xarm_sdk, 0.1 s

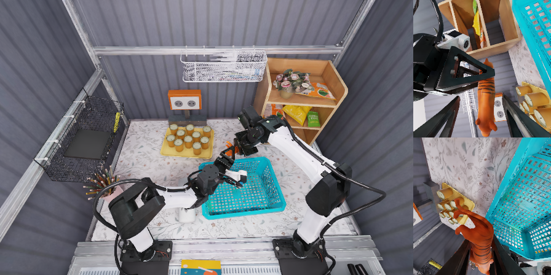R 354 -77 208, 28 27 -92, -87 -33 -36, 33. L 327 -39 221, 85 -53 -1, 12 22 -97, 68. Camera -123 60 873, 63 0 -77, -2 -100 -1
right.set_servo_cartesian([353.8, -77.2, 207.8, -158.4, 8.3, -65.8])
right.set_gripper_position(310)
left.set_servo_cartesian([327.5, -38.8, 221.2, -90.8, 14.5, -121.9])
left.set_gripper_position(643)

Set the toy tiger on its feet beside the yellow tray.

right.set_gripper_position(259)
left.set_servo_cartesian([331.8, -38.2, 218.2, -91.4, 14.9, -121.2])
left.set_gripper_position(642)
